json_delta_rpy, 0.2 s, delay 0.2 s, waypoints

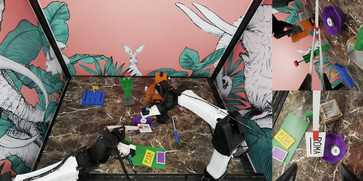R 271 -30 162, -14 50 -86, 95 31 3, 74. L 208 124 175, 83 -39 -40, -18 49 -85, 22. Camera -129 65 887, 64 -1 -77, 0 -100 2

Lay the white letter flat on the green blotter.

{"right": {"position": {"x": 0.3, "y": 7.9, "z": -20.8}, "rotation": {"roll": -1.5, "pitch": 0.6, "yaw": -0.5}}, "left": {"position": {"x": -0.1, "y": 1.0, "z": -2.9}, "rotation": {"roll": 0.0, "pitch": 0.1, "yaw": 0.7}, "grip": 0.09}}
